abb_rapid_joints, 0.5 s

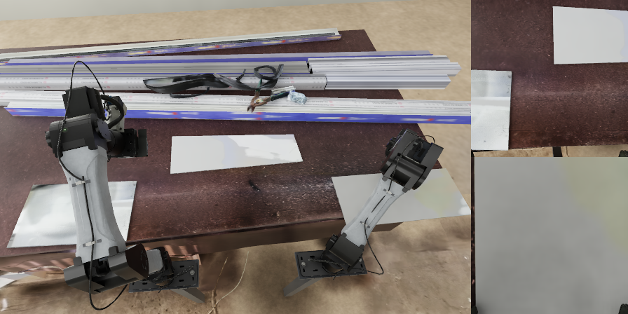R joints -42 138 90 -29 28 43, 298 -640 23, -17 -49 -86, -98 3 18, 92. L joints 13 76 98 -83 7 11, 276 303 395, 49 -1 -87, 0 -100 1, 92. Camera -142 37 970, 53 -3 -84, -7 -100 -1
T_ROB_R: MoveAbsJ [-42.5,137.7,89.8,-28.6,28.1,43.2], vmax, fine, tool0;
T_ROB_R: g_MoveTo 92.2;
T_ROB_L: MoveAbsJ [12.9,76.4,98.3,-83.1,6.7,11.0], vmax, fine, tool0;
T_ROB_L: g_MoveTo 92.2;

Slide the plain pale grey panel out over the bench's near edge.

T_ROB_R: MoveAbsJ [-42.9,136.2,88.8,-29.4,27.4,41.6], vmax, fine, tool0;
